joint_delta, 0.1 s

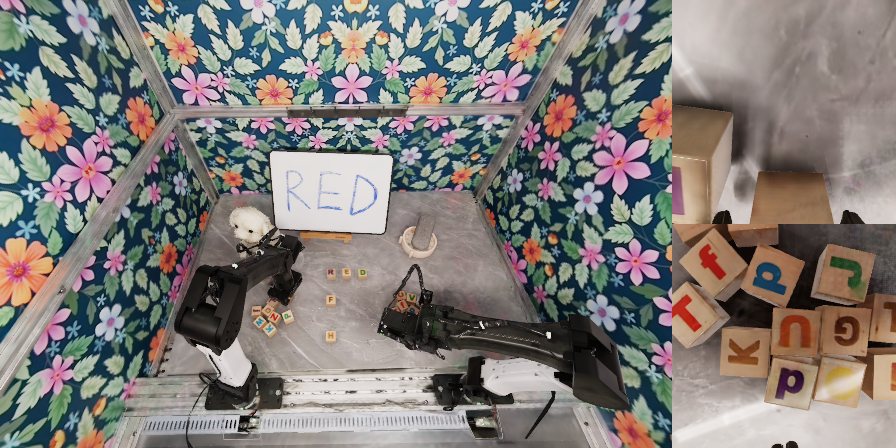R joints 67 73 44 -61 20 87, 129 -159 83, 32 -15 -94, -35 -94 3, 0. L joints -18 99 57 -48 1 -82, 271 213 25, -2 0 -100, 90 -44 -2, 50. Camera -100 61 875, 62 -1 -79, -2 -100 0

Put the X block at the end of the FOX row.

R539466475466528573500 L500500500500500500499
